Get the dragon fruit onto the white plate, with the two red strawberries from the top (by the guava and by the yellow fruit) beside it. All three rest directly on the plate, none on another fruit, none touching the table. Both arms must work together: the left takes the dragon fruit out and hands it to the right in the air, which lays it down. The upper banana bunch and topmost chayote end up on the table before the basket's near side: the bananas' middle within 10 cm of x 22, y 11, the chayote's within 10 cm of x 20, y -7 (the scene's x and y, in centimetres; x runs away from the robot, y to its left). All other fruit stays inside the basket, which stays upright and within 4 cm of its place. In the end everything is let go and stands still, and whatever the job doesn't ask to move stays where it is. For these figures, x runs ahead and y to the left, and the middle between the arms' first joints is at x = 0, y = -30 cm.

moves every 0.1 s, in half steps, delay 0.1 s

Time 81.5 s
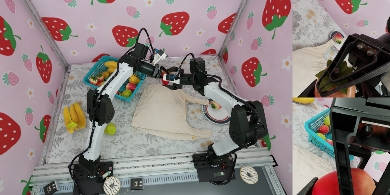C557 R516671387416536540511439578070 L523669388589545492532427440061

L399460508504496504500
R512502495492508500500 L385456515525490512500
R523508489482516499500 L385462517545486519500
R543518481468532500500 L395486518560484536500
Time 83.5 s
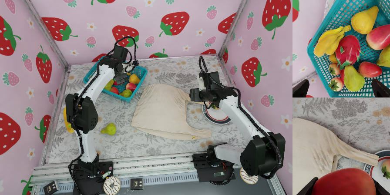C557 R564689371496583556600508495070 L454684410484579559533560427092

R601560450472602498500 L471582520503492516500
R601564448474600496500 L481556519505492510500
R599564446476600495500 L485538517504492508500
R593560448480592493500 L483528515504490506500
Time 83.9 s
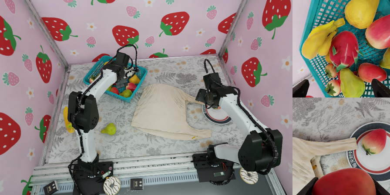C557 R578696367519588543585507448070 L453690411481578560529563428092

R585558447482584493500 L483528511502490506500
R571556452484564493500 L483530509500492506500
R557554457487548491500 L484532507498492506500
R538540464489528491500 L486530503498492506500
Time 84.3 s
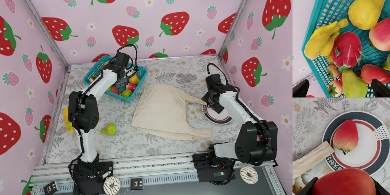C557 R588703362531591529562503421070 L452691412480577561529564429092

R526528474492516492500 L488522499498494504500
R519516481494508492500 L494508498
R517514483494506492500
R517514481492504492500 L500496502
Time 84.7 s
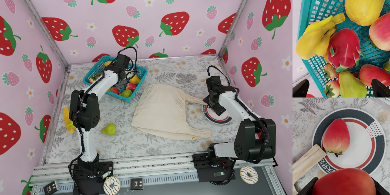C557 R589704361533591526557503418070 L451694412476577559529564429092

R515514481492502494500
R513514483492502494500
R509508489494500496500
R504504494
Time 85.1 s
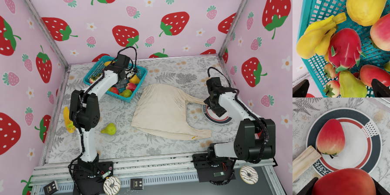C557 R591706359536590524556500417070 L451694412476577559530564429092

R502502496
hold
R500502498
hold
hold
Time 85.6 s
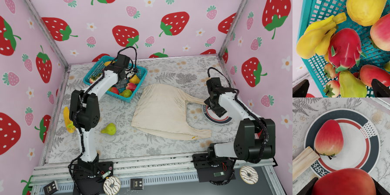C557 R591706359536590523556499417070 L451694412476577559530564429092

hold
hold
R500514498 L500512508
R500528498 L497524514502500496500
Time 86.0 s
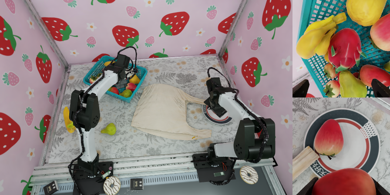C557 R591706359536590523556498417070 L451694412476577559530564429092

R502548498500498500500 L492546526
R502556504502496500500 L490566531504502494500
R501552510506496500500 L490580535502504496500
R501546518508494500500 L492582540502506496500
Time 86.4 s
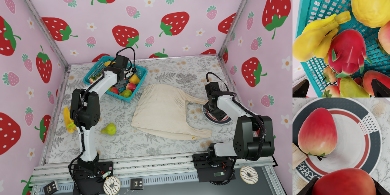C557 R592716356537591519557494418070 L448702416476577560533564431092

R499534522510496501500 L497568546504506496500
R499526522510496501500 L497558546504506498500
R499512522510498501500 L500544538504506498500
R497504520508498502500 L502528534504506498500
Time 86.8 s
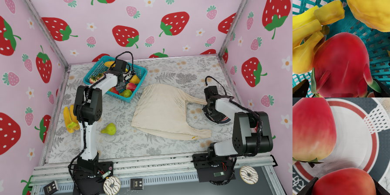C557 R592721356537591520559494419070 L445713422477577560533564431092

R497500516508500502500 L506510526504506498500
R497500512506500502500 L507504516502506500500
R497500510 L509504513502506500500
R497500510 L507502510502506498500
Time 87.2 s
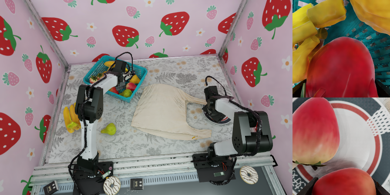C557 R593721357537590522559495419070 L445714424477576560534564431092

R498500506504500502523 L507502510502506498495
R500502500502500502523 L507504510502506498495
R498502498500498502514 L507504510502506500490
L510504507500504500490
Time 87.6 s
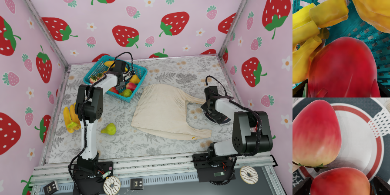C557 R593721358537590522558496419091 L445713425477576562533565432086

R488480495 L508504502500504500490
R483460491 L506504500498502498490
R473426484 L504504498498500498490
R467396484 L504504498498500498495
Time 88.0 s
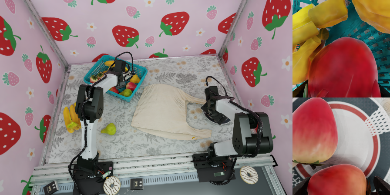C557 R592718356537590522559496420091 L445714425478575562532566432082

R469380482 L504504496498500498495
R478378473 L502504496498500498495
R488398465492506500500 L502504498498500498505
R494414464490506497500 L500504498
